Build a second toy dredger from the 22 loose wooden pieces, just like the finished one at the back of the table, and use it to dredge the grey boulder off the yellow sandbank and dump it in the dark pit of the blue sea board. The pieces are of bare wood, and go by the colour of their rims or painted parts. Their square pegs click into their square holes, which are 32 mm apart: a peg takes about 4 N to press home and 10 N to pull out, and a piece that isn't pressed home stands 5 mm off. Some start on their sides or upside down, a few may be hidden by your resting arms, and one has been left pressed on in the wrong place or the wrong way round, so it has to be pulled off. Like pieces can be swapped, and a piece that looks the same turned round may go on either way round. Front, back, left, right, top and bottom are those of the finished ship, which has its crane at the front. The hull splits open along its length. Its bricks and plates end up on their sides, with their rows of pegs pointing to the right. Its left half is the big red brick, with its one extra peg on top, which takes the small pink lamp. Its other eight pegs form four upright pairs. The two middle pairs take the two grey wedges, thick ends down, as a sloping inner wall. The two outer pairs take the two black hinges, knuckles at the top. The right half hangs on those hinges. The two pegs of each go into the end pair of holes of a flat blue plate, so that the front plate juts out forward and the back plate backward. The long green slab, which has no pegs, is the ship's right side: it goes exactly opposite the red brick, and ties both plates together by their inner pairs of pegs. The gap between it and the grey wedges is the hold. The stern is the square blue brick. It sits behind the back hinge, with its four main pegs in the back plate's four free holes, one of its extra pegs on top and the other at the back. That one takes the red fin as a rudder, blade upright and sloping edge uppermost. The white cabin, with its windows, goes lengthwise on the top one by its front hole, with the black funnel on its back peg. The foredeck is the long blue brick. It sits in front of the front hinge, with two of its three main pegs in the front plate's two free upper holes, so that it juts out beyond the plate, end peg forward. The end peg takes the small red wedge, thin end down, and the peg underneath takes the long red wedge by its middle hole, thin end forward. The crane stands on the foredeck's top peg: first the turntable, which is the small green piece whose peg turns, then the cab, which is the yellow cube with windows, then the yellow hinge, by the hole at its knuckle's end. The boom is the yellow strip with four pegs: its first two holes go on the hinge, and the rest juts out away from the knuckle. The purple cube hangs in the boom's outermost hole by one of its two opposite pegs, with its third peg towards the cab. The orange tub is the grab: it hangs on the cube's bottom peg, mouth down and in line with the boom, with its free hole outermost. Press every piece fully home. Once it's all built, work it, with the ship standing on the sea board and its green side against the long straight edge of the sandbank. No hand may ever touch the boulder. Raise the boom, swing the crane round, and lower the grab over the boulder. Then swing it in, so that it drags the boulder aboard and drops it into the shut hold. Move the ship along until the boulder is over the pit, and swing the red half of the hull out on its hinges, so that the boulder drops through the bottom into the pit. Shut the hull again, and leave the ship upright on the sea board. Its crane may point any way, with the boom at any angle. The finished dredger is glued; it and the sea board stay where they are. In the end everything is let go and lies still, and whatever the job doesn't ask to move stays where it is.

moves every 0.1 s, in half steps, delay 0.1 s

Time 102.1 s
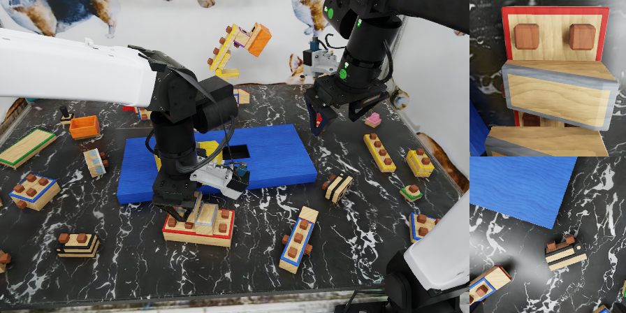C541 R545583366494599515589499546083 L479610341500600501487501401063

L496524490496502504490
L496524493496502504490
L496522493496502504490
L496520493496500504490
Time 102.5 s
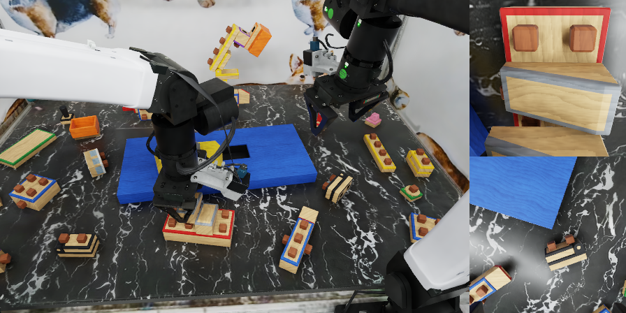C541 R545583366494599515589499545083 L479611341500600501487501401063

L496520493496500504490
L496520493496502504490
L496520493496502504490
L496520493496500504490
L494520492496500504490
L494520492496502504490
L496520493496502504490
L496520493494502506490
L496520493494502506490
L497520492496500504490
L496520493496502504490
L496520493496500504490
L496520493494500503490
L496520493494500503490
L496520493494500503490
L496520493494500503490
L496520490494502503490
L497518492494502503490
L496514493494500503490
L498510493
L498508493
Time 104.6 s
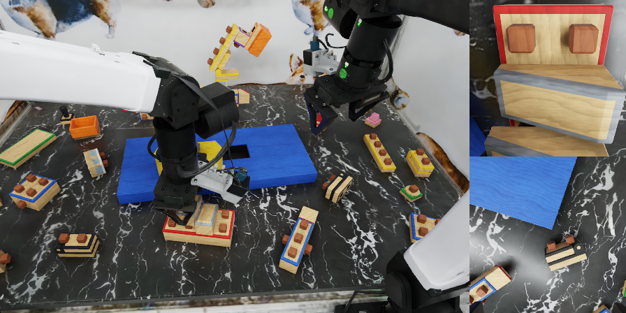C541 R545583366494599515589499545083 L478613341499600501487500401063

L498508493
L498508493
L498508493
L498508493
L498506493
L497504494
L499502496
L497502497
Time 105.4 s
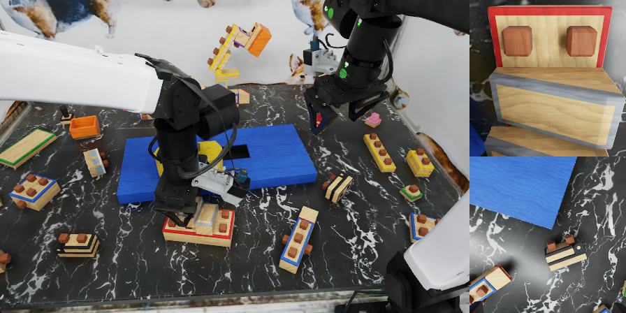C541 R545583366494599515589499545083 L478613340499600499487499401063

L497502497
L497502497
L497502497
L497502497
L497502497
L497502497
L497502497
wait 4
L497502500
L497506500
L497506500
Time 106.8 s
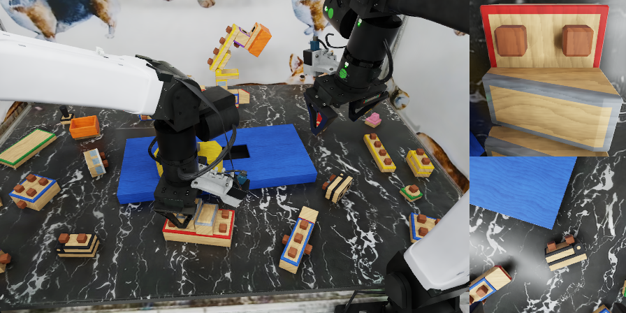C541 R545583366494599515589499545083 L478614340498600498487498401063

L501504501
L503504503
L501504504
L501506504
L501508504
L503512503
L503514503
L503514503
L503514503
L503514503
L503514503
L501514504
L501514504
L501514504
L503514503
L503498503
L503484503
L504484504
L503484503
L506488506
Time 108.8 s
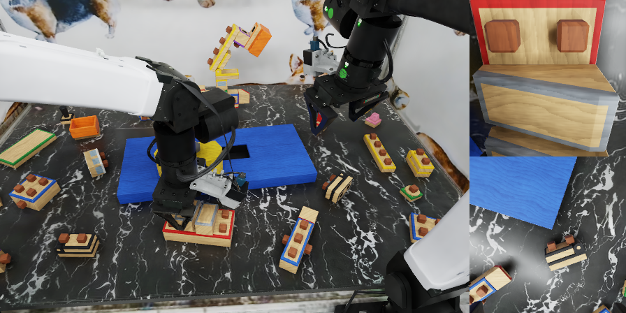C541 R545583366494599515589499545083 L477614339497600498487497401063

L507492507
L506492508
L506492508
L507492507
L507492507
L507492507
L507492507
L507492507
L507492507
L507492507
L507492507
L506494506
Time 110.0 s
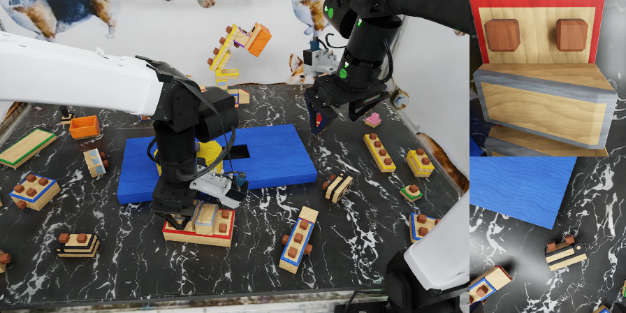C541 R545583366494599515589499545083 L478613340498600498487498401063

L503496503
hold
hold
hold
hold
hold
L500498503
L499498504
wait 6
L497500503
L496500504
L496500504
L496500504
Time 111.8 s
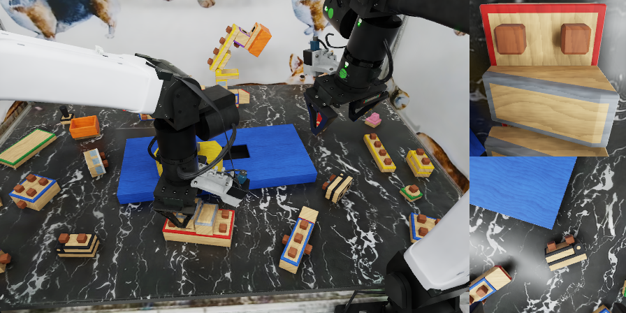C541 R545583366494599515589499545083 L478613340498600498487498401063

L496500504
L496500504
L497500503
hold
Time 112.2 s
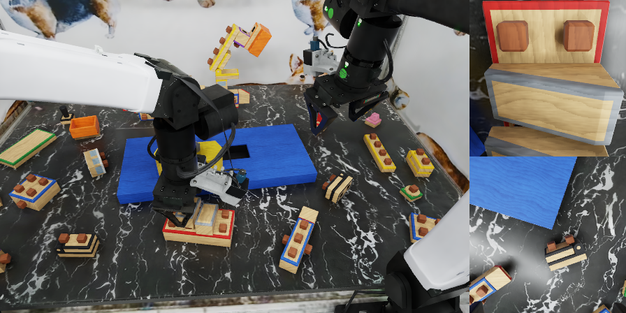C541 R545583366494599515589499545083 L478613341498600498487498401063

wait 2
L500506500
L499512501
L497512500
L494514497
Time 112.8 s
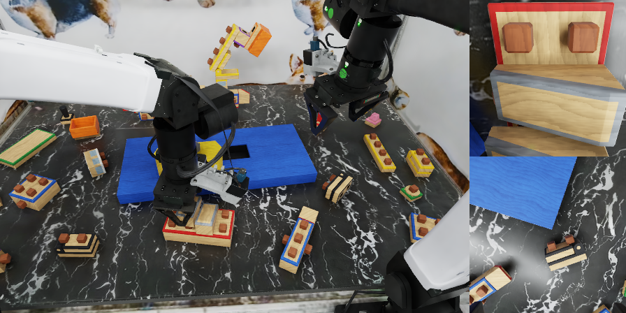C541 R545583366494599515589499545083 L478613341500600499487499401063

L493514496
L493512496
L493512496
L493514496
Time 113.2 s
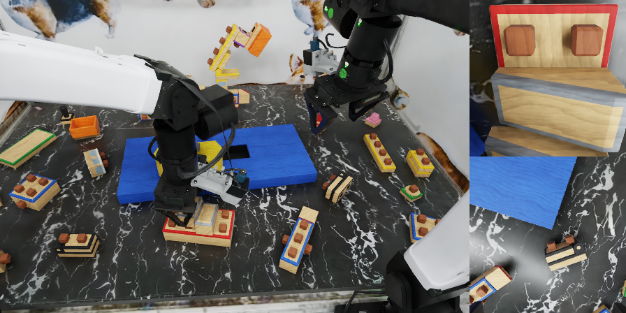C541 R545583366494599515589499545083 L478614341500600500486500401063

L491516494
L493518496
L493518496
L493516496
L491516494
L491516494
L491518494
L493518496
L491518494
L491516494
L491518494
L493518496
L491516494
L493516496
L491516494
L493516496
L493518496
L493516496
L491516494
L491516494
L491516494
L491516494
L493516496
L493516496
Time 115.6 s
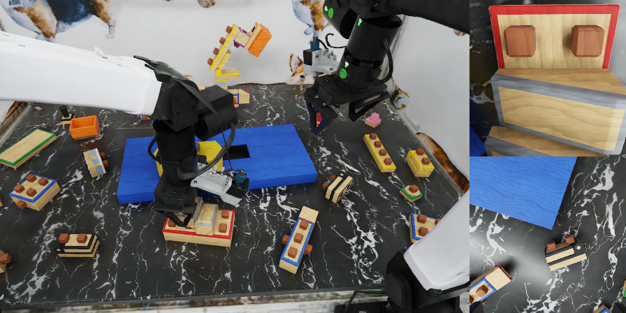C541 R545583366494599515589499545083 L478614341500600500486500401063

L493502496
L493486496
L493486496
L493486496
L497492497
L497496497
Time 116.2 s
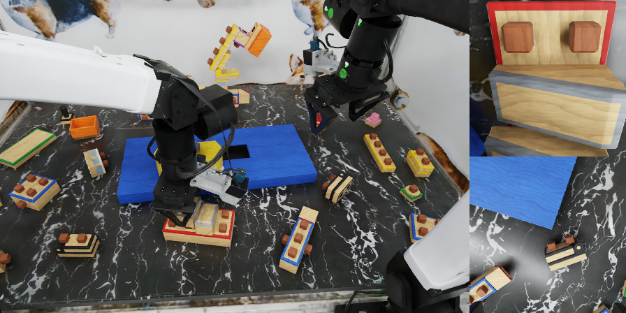C541 R545583366494599515589499545083 L478614341499600499486499401063

L497496497
L497496497
L497496497
L497496497
L497496497
L497496497
L499496499
L499496499
L501496501
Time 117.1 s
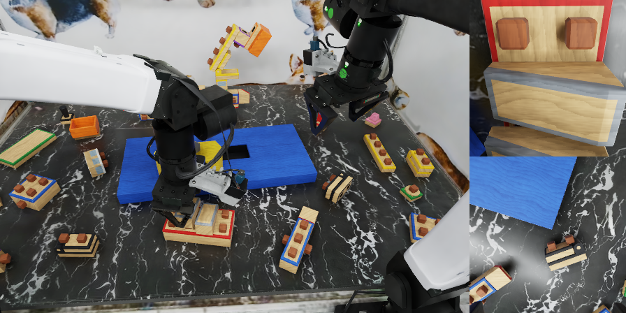C541 R545583366494599515589499545083 L477613340498600498486498401063

L501496501
L501496501
L501496501
L501496501
L501496501
L503496503
L503498503
hold
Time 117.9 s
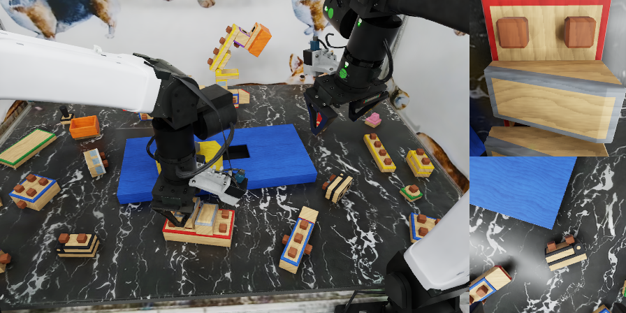C541 R545583366494599515589499545083 L478613341499600499486498401063

hold
hold
hold
hold
hold
hold
hold
hold
hold
hold
L500502500
L499502499
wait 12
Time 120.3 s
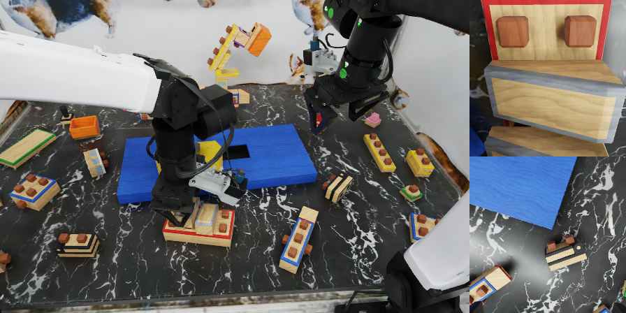C541 R545583366494599515589499545083 L477613341498600499486498401063

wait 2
L500506500
L499512501
L500510500
L501508501
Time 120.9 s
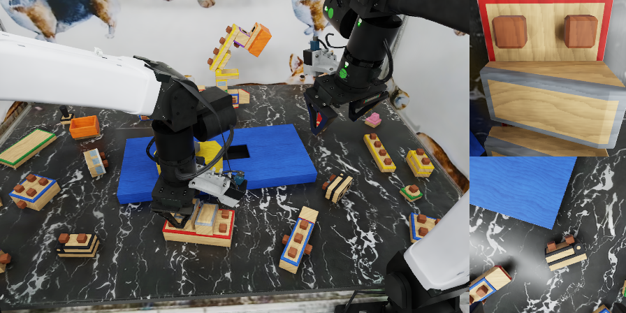C541 R545583366494599515589499545083 L477614340499600499486499401063

L501510501
L501508501
L501508501
L501512501
L501514501
L501516501
L501520501
L501520501
L501520501
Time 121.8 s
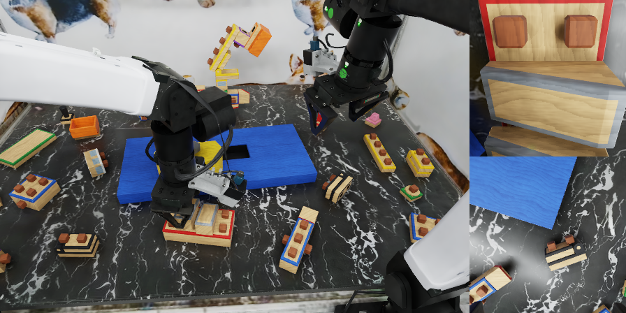C541 R545583366494599515589499545083 L477614340499600499486499401063

L501520501
L500520500
L500518500
L500520500
L500520500
L501518501
L501504501
L501488501
L501488501
L501488501
L501494501
L501500501
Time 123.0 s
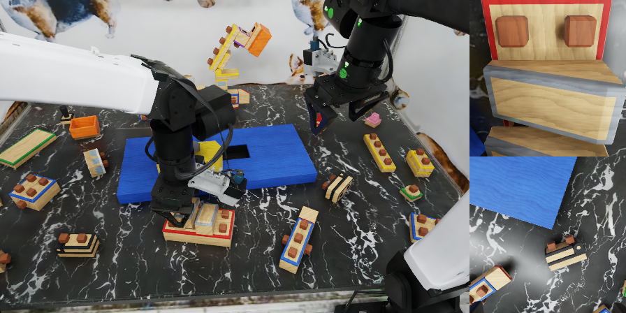C541 R545583366494599515589499545083 L477613340499600499486499401063

hold
hold
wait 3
L499502501
hold
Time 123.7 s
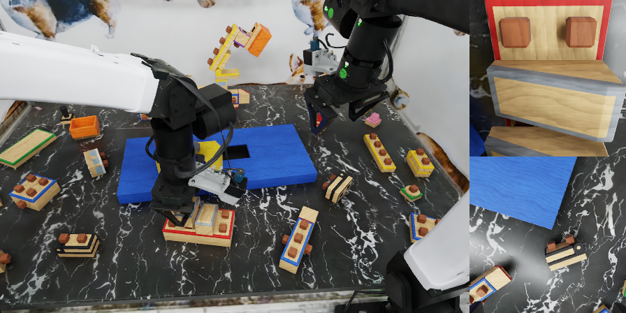C541 R545583366494599515589499545083 L478613341499600499486499401063

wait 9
L500502500
L500502500
L500502500
L501500501
hold
hold
hold
hold
hold
hold
hold
hold
L499506499
L499512499
L499512499
L499514499
L499516499
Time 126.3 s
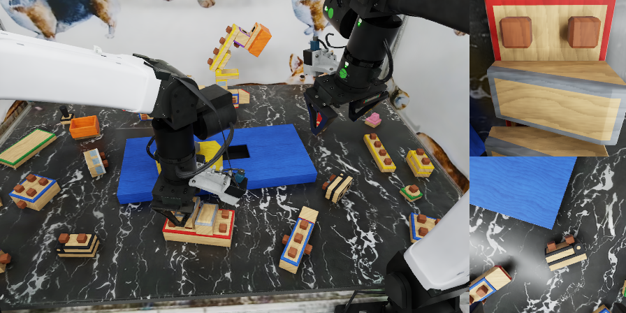C541 R545583366494599515589499545083 L477613341499600499487499401063

L497516497
L497514497
L497516497
L497516497
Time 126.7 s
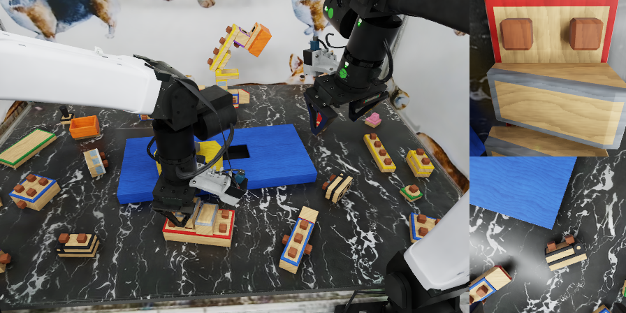C541 R545583366494599515589499545083 L478614341499600499487499401063

L497520497
L496522496
L496520496
L496520496
L496520496
L496520496
L496520496
L496520496
L494520497
L496520496
L496514496
L497506497
L497500497
L497494497
L497488497
L497482497
L499484499
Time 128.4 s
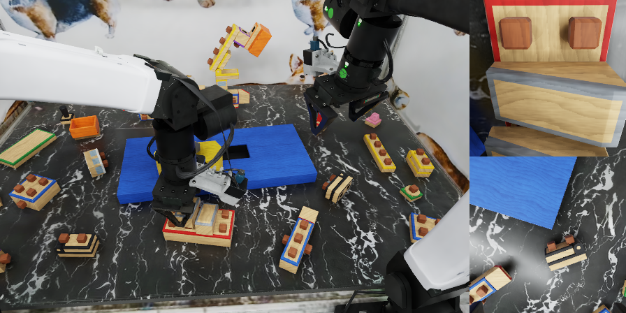C541 R545583366494599515589499545083 L478613341499600499487498401063

L497490497
L496494499
L496494499
L499494499
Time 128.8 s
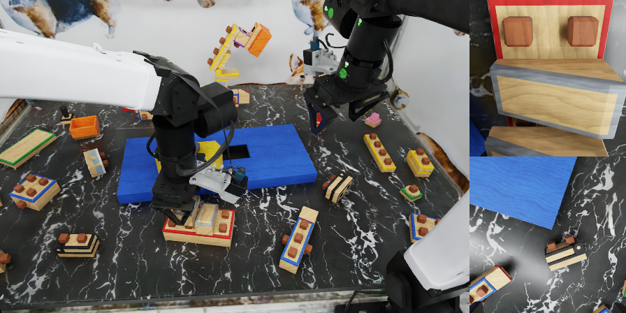C541 R545583366494599515589499545083 L477612341498600498487498401063

L499494499
L499494499
L499494499
L499494499
L499494499
L499494499
L500494500
L500494500
L500494500
L500494500
L500494500
L500494500
L500494500
L500494500
L500496500
L500496500
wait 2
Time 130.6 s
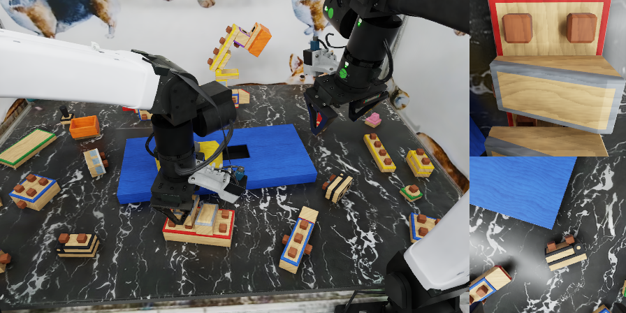C541 R545583366494599515589499545083 L477612341498600499487498401063

hold
L501478499
L501458499
L503460500
L501472499
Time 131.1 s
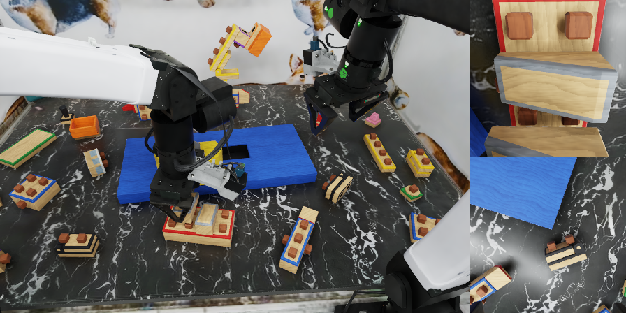C541 R545583366494599515589499545083 L478608341499600499487499401063

L497492494
L497500494
hold
hold
